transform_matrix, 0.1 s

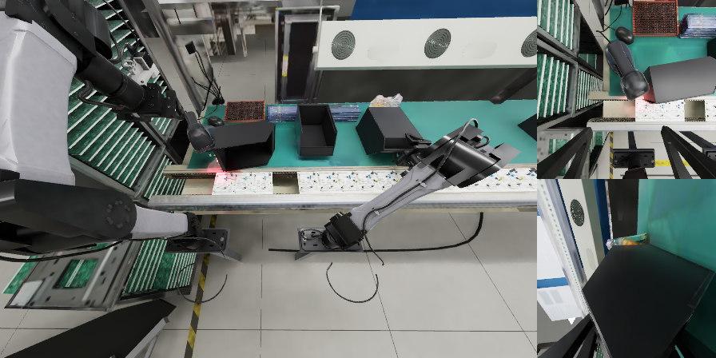R 363 -582 92, 100 -2 -7, -7 1 -100, 70. L 274 270 300, 47 -1 -88, 0 -100 1, 92. Camera -99 -27 565, 52 1 -85, 0 -100 -2
right matrix: -0.022 -0.071 0.997 0.363 -1.000 0.014 -0.021 -0.582 -0.012 -0.997 -0.072 0.092; gripper: 0.070
left matrix: 0.883 0.005 0.469 0.274 0.011 -1.000 -0.011 0.270 0.469 0.015 -0.883 0.300; gripper: 0.092

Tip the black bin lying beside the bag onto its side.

right matrix: -0.035 -0.081 0.996 0.363 -0.999 0.024 -0.033 -0.584 -0.021 -0.996 -0.082 0.089; gripper: 0.067
